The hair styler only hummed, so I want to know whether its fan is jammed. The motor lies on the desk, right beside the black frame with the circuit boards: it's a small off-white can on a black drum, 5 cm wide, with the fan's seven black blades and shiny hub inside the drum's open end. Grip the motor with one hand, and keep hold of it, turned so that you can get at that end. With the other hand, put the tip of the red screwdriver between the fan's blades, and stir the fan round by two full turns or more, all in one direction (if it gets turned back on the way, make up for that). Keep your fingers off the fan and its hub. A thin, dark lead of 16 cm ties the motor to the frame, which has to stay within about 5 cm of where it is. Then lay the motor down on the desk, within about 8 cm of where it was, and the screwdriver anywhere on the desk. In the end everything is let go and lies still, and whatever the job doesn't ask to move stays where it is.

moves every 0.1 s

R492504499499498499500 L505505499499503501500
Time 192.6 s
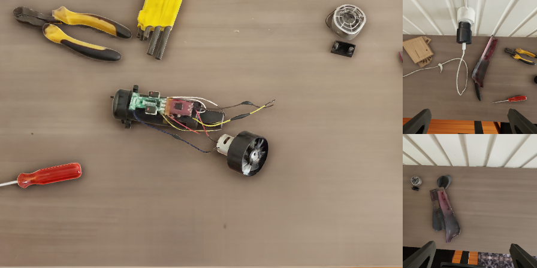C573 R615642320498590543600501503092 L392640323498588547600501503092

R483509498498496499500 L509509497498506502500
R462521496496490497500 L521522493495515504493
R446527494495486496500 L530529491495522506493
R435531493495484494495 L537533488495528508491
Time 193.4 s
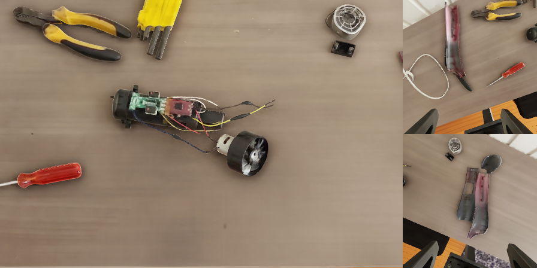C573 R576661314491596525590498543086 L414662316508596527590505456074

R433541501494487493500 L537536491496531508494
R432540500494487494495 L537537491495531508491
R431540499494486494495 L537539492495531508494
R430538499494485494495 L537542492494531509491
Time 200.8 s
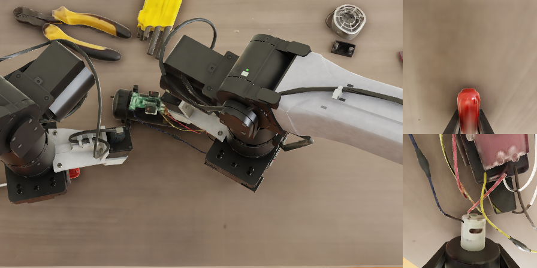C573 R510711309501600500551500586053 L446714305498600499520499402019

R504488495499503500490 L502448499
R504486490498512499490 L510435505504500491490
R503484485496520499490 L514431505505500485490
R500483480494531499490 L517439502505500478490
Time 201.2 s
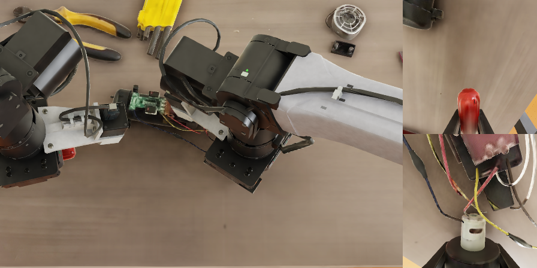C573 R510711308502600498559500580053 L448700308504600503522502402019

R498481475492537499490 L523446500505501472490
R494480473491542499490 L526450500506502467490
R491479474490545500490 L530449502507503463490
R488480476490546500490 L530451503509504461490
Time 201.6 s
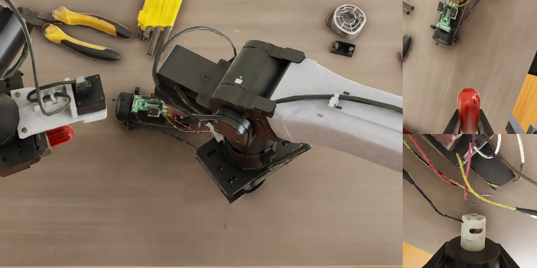C573 R508709302501600491584504554053 L451688309529595507526500403019

R487482477490547499490 L531453505510504460490
R485482478490547499490 L530453506512505459490
R484484479489547498490 L530450507514505458490
R483486480488547498490 L528448507515505457490
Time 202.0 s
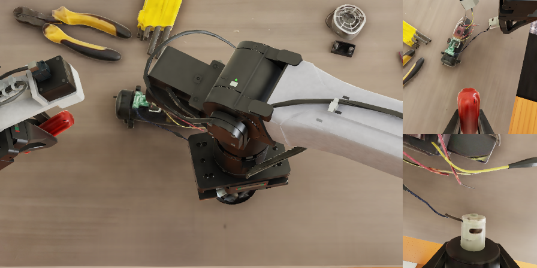C573 R503705297494599484599508513053 L454681309556581513528496404019

R483487482488547497490 L526446507516505457490
R482490484488547497490 L524446508517505457490
R481492485487547497490 L521446507517505456490
R482493487485545498490 L519446506518505456490
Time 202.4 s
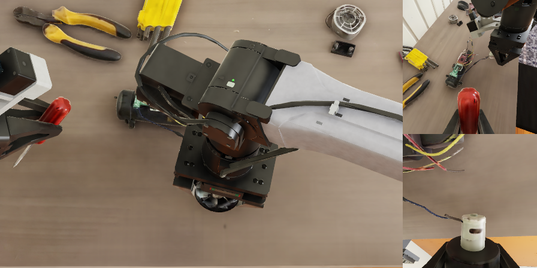C573 R499702295487597479595506470053 L456676311579557521530493405019

R481493491484542500490 L516444504519505456490
R481491495481537505490 L518444502520508459490
R481489499479533510490 L519443500520510461490
R486488501475526517490 L526445497519516466490
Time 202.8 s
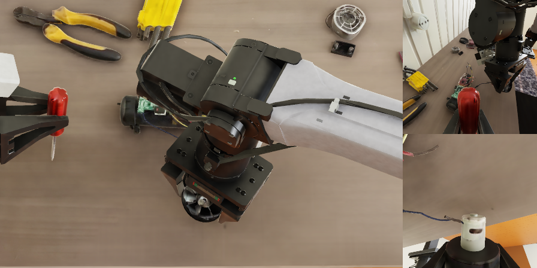C573 R495701292479593471583501444053 L459673313592531525530489405019

R491483504472522522490 L530451493518520471490
R491472506471517529490 L540457486516527477490
R487461507472514535490 L547459478516533481490
R486460505474510537490 L547461475516535485490
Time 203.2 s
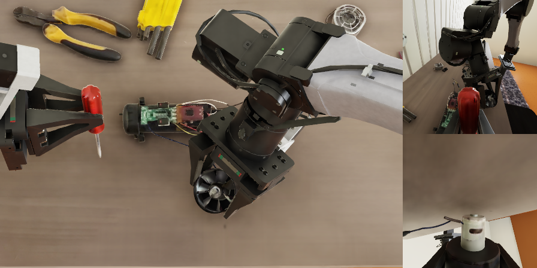C573 R498703295454575452568494427053 L471672312599510506507484402019

R487461504476508536490 L543459479517533487490
R487464502481505530490 L531462482516526490490
R487465502486503525490 L522469483513520492490
R488465501492501519490 L511475485511514494490
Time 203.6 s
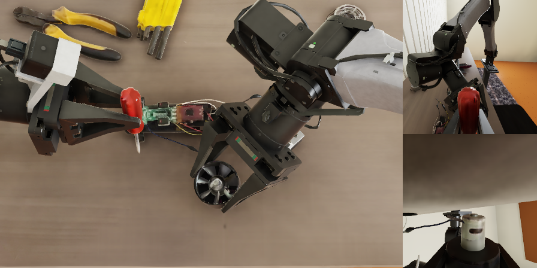C573 R497701296438554444564495424053 L480667310599504485485490402019

R490469500495501514490 L507479488509510495490
R493474500496501510490 L505481491509507495490
R495476500497501508490 L504481492508506495490
R496476500497501507490 L505481493508506495490
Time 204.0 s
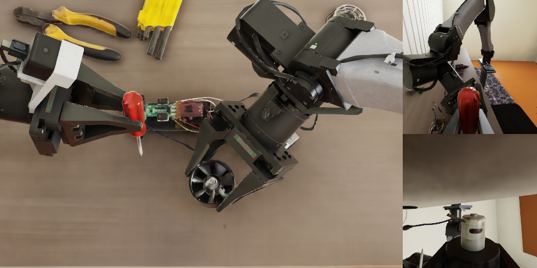C573 R495699296435549443564496423053 L480666308598504482482491402019

R497479500498501506490 L505481493508505495490
R498485500499500505490 L504484495508504496490
R499493500 L502489497505503497490
L500493498503501498490
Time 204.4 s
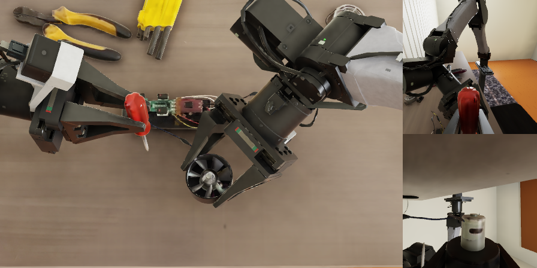C573 R495693296432545442564499423053 L482663307597501478478498403019

R500502500 L500496499
R501503500
R501503500
R501503500
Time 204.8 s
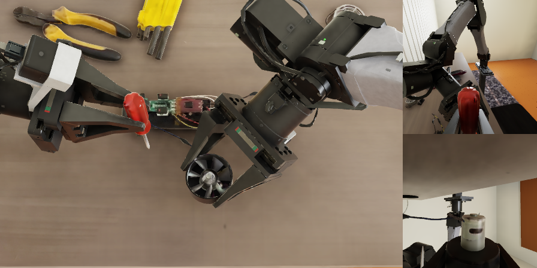C573 R495693296432545442564499423053 L482662307597501477477499403019

R501503500
R501503500
R500503500
R500503500
R500503500
R500503500 L501497500
R500502500 L501494499
R500502500 L506489497
R500502500 L510484496
R500502500 L520487495
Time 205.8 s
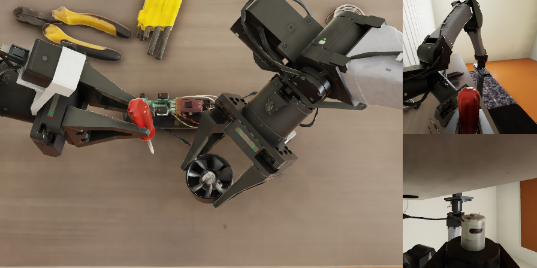C573 R495693296432545442564499423053 L483660305597501475475500403019

R500502500 L528493495
R500502500 L530500496498497501490
R500502500 L529503499498496502490
R500502500 L522504505499494502490
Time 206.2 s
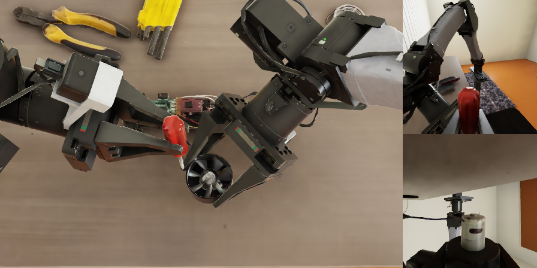C573 R495693296432545442564499423053 L491657299596500472472500404019

R500502500 L517506508499494502490
R500502500 L510508510499494502490
L507508511499495502490
L505507510500496502490
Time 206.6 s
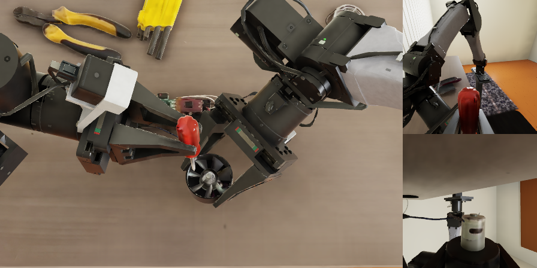C573 R495693296432545442564499423053 L495657299597500475475499403019

L504507509500497502490
L504506508
L504506508
L503505506
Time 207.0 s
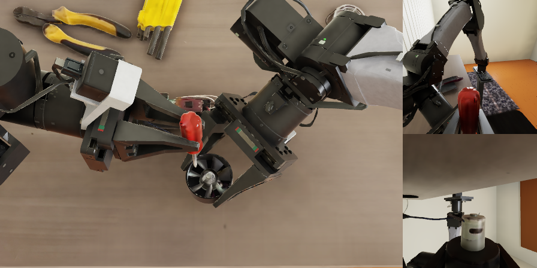C573 R495693296432545442564499423053 L495658300597501476476498403019

L502504504
L501501502
hold
hold
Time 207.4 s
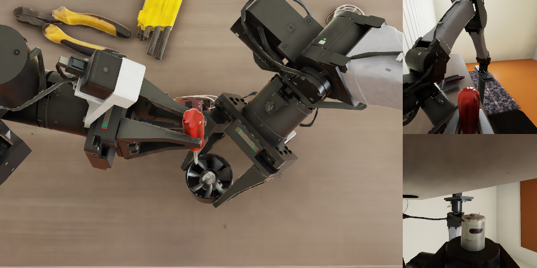C573 R495693296432545442564499423053 L496659301597502477477498403019

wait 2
L500503500
L500506500
L500511500
L500514500
